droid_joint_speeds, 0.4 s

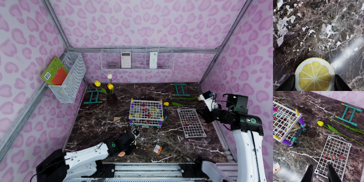R joints -15 59 76 -68 -28 -30, 254 -288 304, 64 30 -70, 42 -91 0, 21. L joints -57 64 25 -22 -6 -9, 150 104 43, 35 -35 -87, -71 -70 0, 57. Camera -81 59 886, 63 1 -77, 0 -100 -1

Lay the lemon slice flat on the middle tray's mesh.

[0.00, 0.00, 0.00, 0.00, 0.00, 0.00, 0.76, -0.01, 0.00, 0.00, 0.01, 0.00, -0.01, 0.46]
